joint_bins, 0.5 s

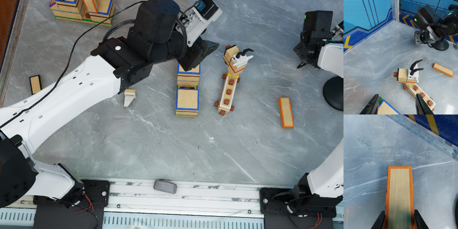R joints -1 112 65 -13 30 40, 444 -396 40, 43 -52 -74, -76 -65 1, 32. L joints -40 89 71 -11 14 8, 341 -30 246, 50 -73 -47, -83 -56 -1, 47. Camera -30 42 792, 32 0 -95, 4 -100 1

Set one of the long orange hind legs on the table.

142 109 159 73 132 135 0 144 121 134 115 130 128 128
